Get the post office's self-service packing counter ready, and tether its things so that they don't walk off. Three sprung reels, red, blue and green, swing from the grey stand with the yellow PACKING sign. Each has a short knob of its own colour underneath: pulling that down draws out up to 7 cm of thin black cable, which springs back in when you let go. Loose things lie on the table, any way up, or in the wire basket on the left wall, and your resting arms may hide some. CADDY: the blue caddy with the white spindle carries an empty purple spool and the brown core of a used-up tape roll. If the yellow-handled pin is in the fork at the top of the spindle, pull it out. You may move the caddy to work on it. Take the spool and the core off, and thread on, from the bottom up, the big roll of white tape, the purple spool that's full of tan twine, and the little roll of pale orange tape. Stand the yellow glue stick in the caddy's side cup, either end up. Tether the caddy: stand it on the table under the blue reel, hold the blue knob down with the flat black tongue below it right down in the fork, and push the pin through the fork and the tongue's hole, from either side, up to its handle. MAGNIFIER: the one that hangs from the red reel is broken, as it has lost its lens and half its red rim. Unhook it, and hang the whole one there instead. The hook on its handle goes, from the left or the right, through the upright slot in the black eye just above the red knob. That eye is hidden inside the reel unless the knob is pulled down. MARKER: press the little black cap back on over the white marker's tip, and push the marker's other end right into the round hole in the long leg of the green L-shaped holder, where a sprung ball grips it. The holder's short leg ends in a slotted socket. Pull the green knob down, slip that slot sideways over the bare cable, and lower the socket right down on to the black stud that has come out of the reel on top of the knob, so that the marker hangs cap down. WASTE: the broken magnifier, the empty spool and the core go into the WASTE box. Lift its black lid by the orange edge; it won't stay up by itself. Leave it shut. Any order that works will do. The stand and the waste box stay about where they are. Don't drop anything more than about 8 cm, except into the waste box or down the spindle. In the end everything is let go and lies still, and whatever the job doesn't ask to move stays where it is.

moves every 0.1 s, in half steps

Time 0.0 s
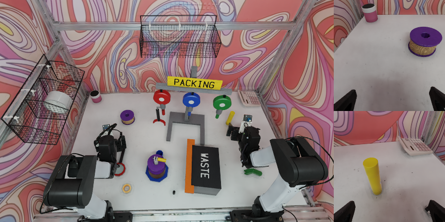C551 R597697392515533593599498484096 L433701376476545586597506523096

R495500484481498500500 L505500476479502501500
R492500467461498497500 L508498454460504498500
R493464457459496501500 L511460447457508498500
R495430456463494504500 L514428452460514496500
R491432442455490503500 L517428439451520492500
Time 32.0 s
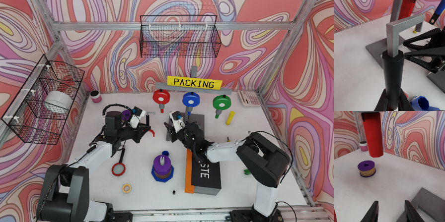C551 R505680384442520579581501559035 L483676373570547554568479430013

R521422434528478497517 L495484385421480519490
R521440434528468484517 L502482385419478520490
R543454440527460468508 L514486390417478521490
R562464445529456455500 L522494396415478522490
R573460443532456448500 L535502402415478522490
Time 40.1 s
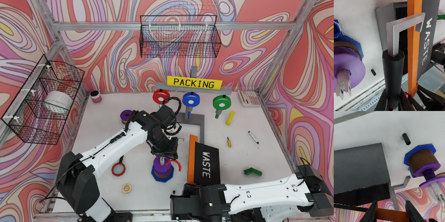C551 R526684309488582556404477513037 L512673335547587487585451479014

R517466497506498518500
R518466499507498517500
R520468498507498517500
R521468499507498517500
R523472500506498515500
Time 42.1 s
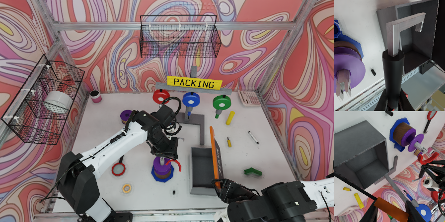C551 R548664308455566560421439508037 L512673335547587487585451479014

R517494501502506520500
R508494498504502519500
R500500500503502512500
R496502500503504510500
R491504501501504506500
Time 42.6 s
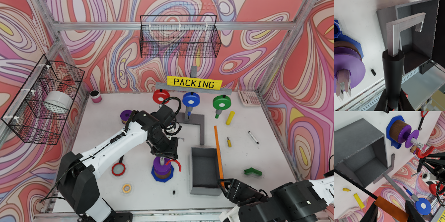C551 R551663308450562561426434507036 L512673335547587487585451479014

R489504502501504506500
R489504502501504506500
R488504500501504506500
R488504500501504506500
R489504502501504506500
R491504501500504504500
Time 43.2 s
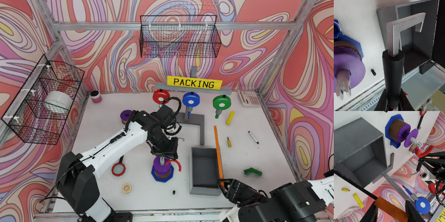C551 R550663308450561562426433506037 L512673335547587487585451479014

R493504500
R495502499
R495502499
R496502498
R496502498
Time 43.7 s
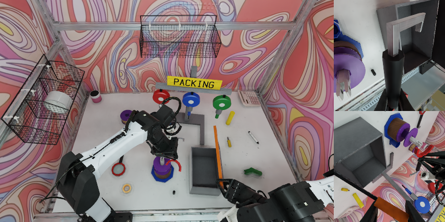C551 R550663308450560563427432506037 L512673335547587487585451479014

R498502497
hold
hold
hold
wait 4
L539506514508492498490
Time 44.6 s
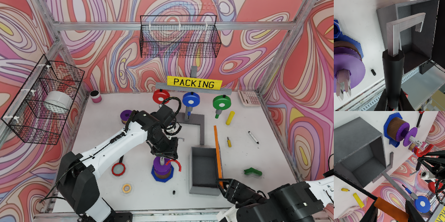C551 R549663308450559563427432507037 L512673335547587487585451479014

L577514529513484495490
L616524520513486495490
L636530510510490494490
L628536501506494494490
L614542496503494494490
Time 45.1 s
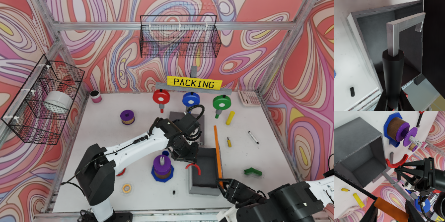C551 R549663308450559563427432507037 L533681333548587489584451477014

L578546491499494498490
L556546488497494502490
L536534490497494502490
L525522495498496501490
L515510503
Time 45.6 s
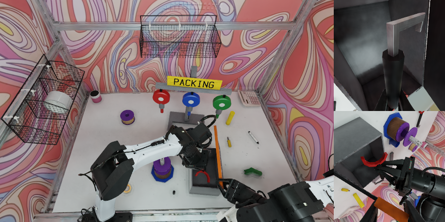C551 R549663308450559563427432507037 L542689329546587486585452478014

L510502506
L508500505503496501522
L506500506503496501522
L505500504503496501518
L505502504
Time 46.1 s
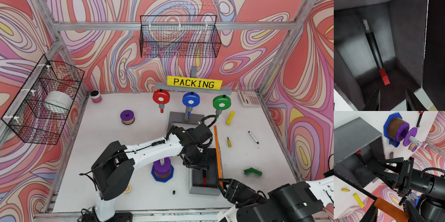C551 R549663308450559563427432507037 L543689330547587486585451478034

L504502502
L502502503
hold
hold
hold
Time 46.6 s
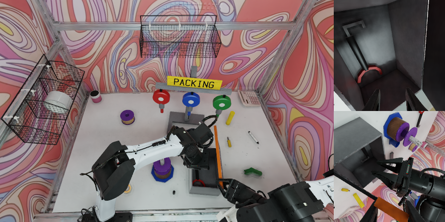C551 R549663308450559563427432507037 L543689330546588488585452479034

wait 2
L464468494496502509500
L429438486492506518500
L396412501506502526540
L371396518521500532540
L342414516532498539540
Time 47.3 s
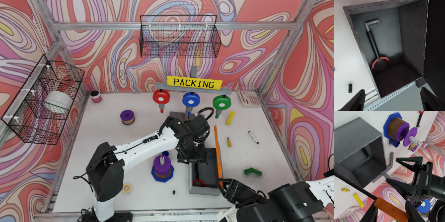C551 R549663308450559563427432507037 L535680332539592490589460479073

L324440509536498546523
L313472499535498551513
L309496492534498557500
L334506494531498552500
L360504495530498543500
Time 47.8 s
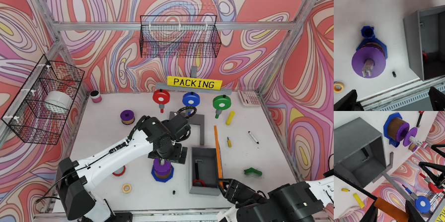C551 R549663308450559563427432507037 L505670333515598515596489476095

L403516501523498528500
L431528506518498519500
L462534511510498513500
L482530513506500510500
L490516511506502506500
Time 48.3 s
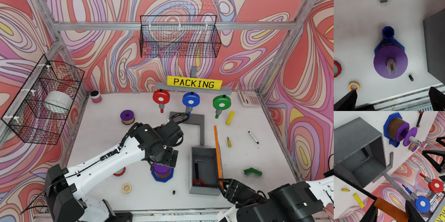C551 R549663308450559563427432507037 L497673334508597523597498477095

L487514505504502507500
L484516500500502507500
L482516497498502508500
L482516497498502508500
L479516496498502508500
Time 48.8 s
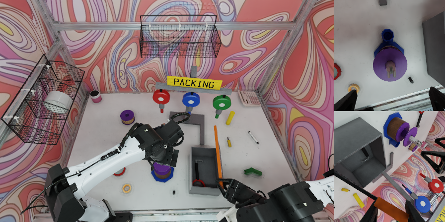C551 R549663308450559563427432507037 L497674335507597524597499476095

L482512497500500507500
L487504498
L495498499
L497498499
L496498498
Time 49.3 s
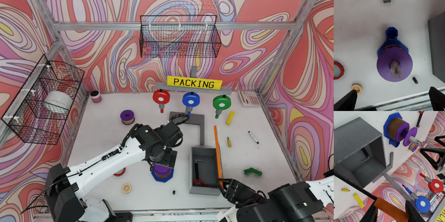C551 R549663308450559563427432507037 L496675335505597524597501476095

L498498497
L498498497
L499496498
hold
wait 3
L520522507502502496500
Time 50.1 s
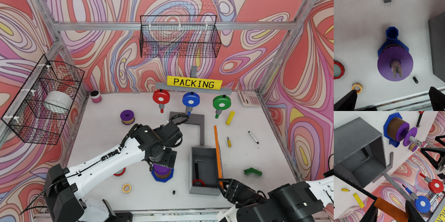C551 R549663308450559563427432507037 L495675335505597524597501476095

L540546513507504491500
L538568522505504492500
L534576526503502494500
L523576528502500496500
L517574525502500499500
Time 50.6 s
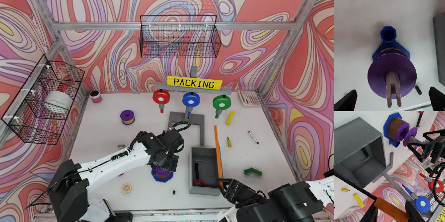C551 R549663308450559563427432507037 L497688336505597524597501475095

L509560520500500500500
L506546518
L506526515
L509516511
L511510510
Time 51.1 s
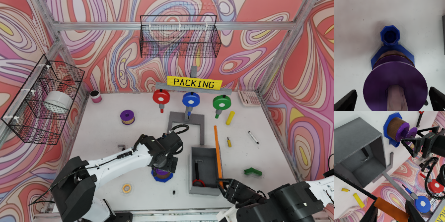C551 R549663308450559563427432507037 L497694337505597525597502475095

L509510507
L506510506498500501460
L505510504498500501460
L505510504498500501460
L503508505498500501460
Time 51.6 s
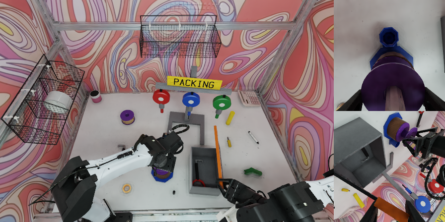C551 R549663308450559563427432507037 L498694337505597525597501475077

L503508505498500501460
L495476496495500503490
L489442490494500506490
L489422490496500505490
L489416490
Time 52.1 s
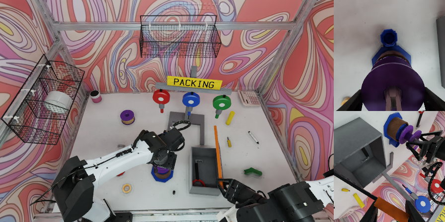C551 R549663308450559563427432507037 L498688338504597523597502475077

L486422488
L486424488
L489428490
L489434490497500502490
L490436492
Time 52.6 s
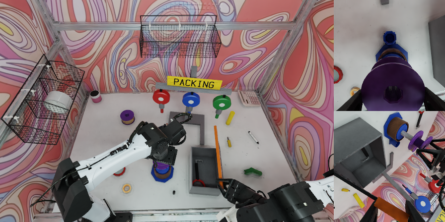C551 R549663308450559563427432507037 L498676338503597523597503475077

L493436492498500501490
L499446498501500497490
L504456502502500496490
L504472502
L503482501
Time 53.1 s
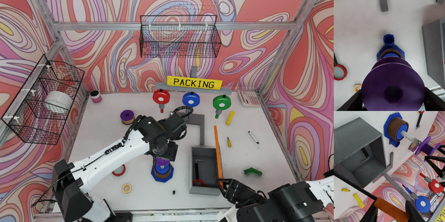C551 R549663308450559563427432507037 L498669338505597524597502475077

L502488499
L502488499
L502488499
L502488499
L503488501
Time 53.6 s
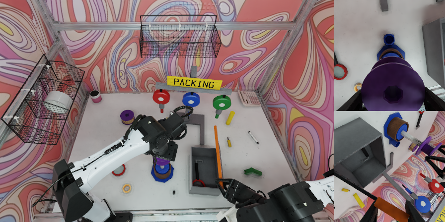C551 R549663308450559563427432507037 L498668338505597524597502475077

L503492501
L502496499
hold
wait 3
L555476519513512478490
L610452537527524459490
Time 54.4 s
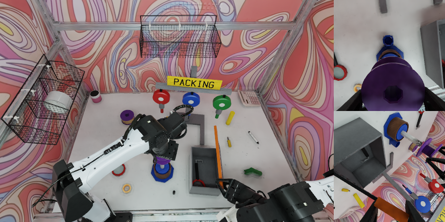C551 R549663308450559563427432507037 L499667338506597525597501475077

L663428548539536440490
L695416547545542431490
L691456536541544436490
L679494527538542443490
L644546515531536454490
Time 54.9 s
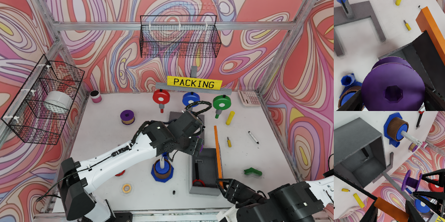C551 R549663308450559563427432507037 L527660344542582538585478452077

L616580508524532465490
L585582506517524474490
L569566506514520476490
L552530506513514478490
L542508505512512481490
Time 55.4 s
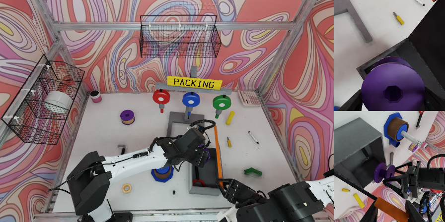C551 R549663308450559563427432507037 L538681343552578535577475441077

L535490505510508482490
L529488502508508486490
L521492499506506490520
L518496499505506492520
L518496499505506492518
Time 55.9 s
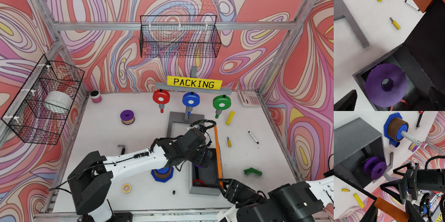C551 R549663308450559563427432507037 L540680344555575536575474439095

L517496497505506492500
L512500497503506494500
L508504498
L502504499
hold
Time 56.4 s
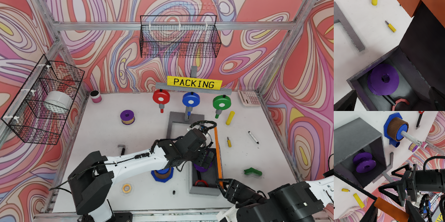C551 R549663308450559563427432507037 L542680344559572536572473437095

hold
hold
hold
L503434494508508493500
L509368488516520484500
L461382497526526478500
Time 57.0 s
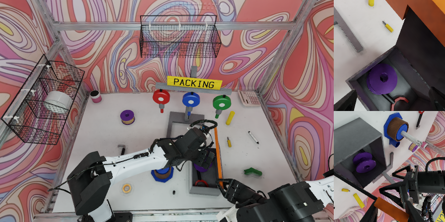C551 R549663308450559563427432507037 L543675343562571534569473432095

L415406509536530470500
L366472500539534472500
L357520489538538478500
L374526463544548476500
L386512449550556471500
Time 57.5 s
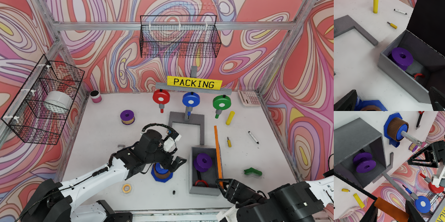C551 R549663308450560563427432507037 L512679341575557534554478419095

L393500440561560466500
L396502434570562466500
L398534437568554474500
L398560442562546480500
L406554486545528482500
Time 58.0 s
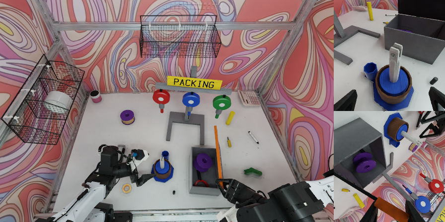C551 R549663308450560563427432507037 L485692335586537534537499407095

L417534528535510481500
L467526522522510482500
L510520506517512485500
L540506481514520489500
L548506463505522488500
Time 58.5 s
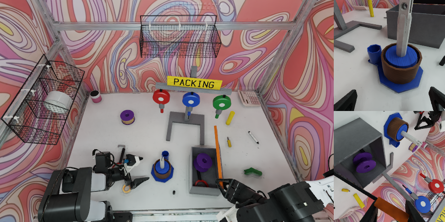C551 R549663308450560563427432507037 L479703336589532533535500406095

L531494477501516490500
L517488490499508491500
L508486498498504492500
L506488494495504491500
L507492491493504492500
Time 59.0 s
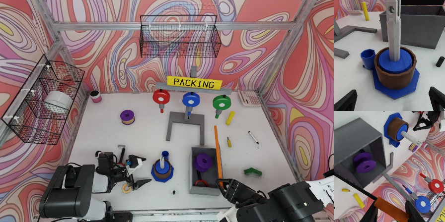C551 R549663308450560563427432507037 L482703334591529530530504405095

L506494490492504491500
L506494490493504492500
L504498491494502494500
L501498495
hold
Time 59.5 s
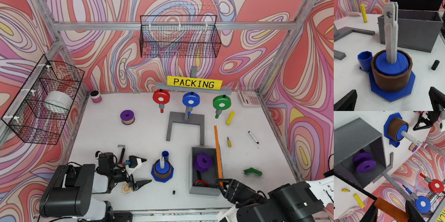C551 R549663308450560563427432507037 L483702333592527528529500404095

hold
hold
hold
L506490518511496498500
L513480534520494498500
L519486533520494498500
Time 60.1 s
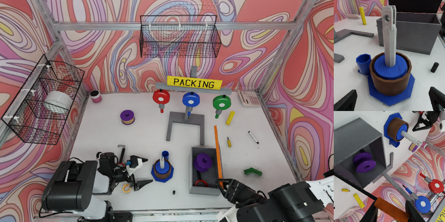C551 R549663308450560563427432507037 L485701333593524527528500404095

L519490533518492499500
L520500526512490500500
L520506523507490500500
L520498537510488501500
L516490551516488500500
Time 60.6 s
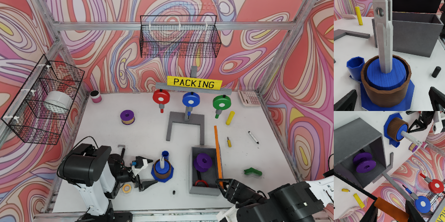C551 R549663308450560563427432507037 L490704333594523525526498403095

L518486554519486500500
L520490553516486500500
L523496542512486500500
L526498540510486501500
L527504530506490503500
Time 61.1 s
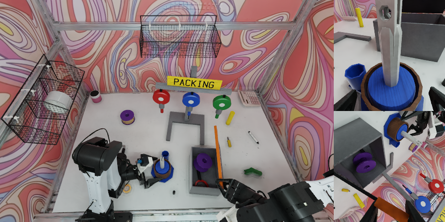C551 R549663308450560563427432507037 L496705336594522525526500403095

L527506521504492502500
L519508517502492503500
L513510513502490503500
L505502520505490501500
L501500521505490501500
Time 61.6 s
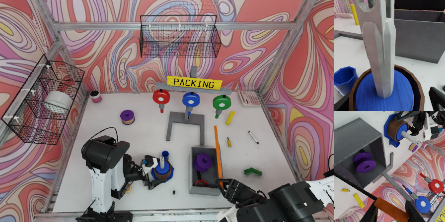C551 R549663308450560563427432507037 L499707335594524524525498403095

L499498522505492501500
L499498522505492501500
L500498519505492501500
L500498519505492501500
L499498517505492501500
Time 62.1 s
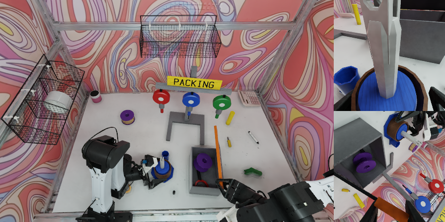C551 R549663308450560563427432507037 L499707336594524526527498404095

L499496514505494501500
L499496510504496500460
L500496504504498500460
L501496502504500500460
L501494502504500500460
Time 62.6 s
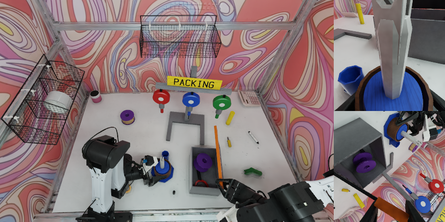C551 R549663308450560563427432507037 L499707338593525528529499404080

L501496502504500500460
L501486502
L501476502
L500478500
L498490497
L497506495494500501490
